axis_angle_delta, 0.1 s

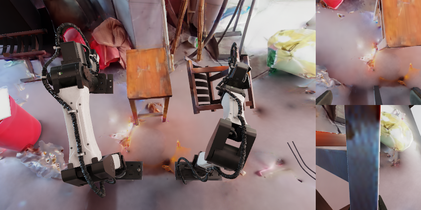R 386 -378 125, 63 -55 -54, -18 -79 59, 19. L 266 231 248, 47 3 -88, 2 -100 -2, 94. Camera -108 -1 821, 45 1 -89, 1 -100 0

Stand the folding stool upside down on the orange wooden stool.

right position: 1.7 0.6 6.7; rotation: -0.82 -0.55 0.15 10.1; gripper: 0.0
left position: -0.7 0.3 0.6; rotation: 0.30 -0.71 0.64 1.6
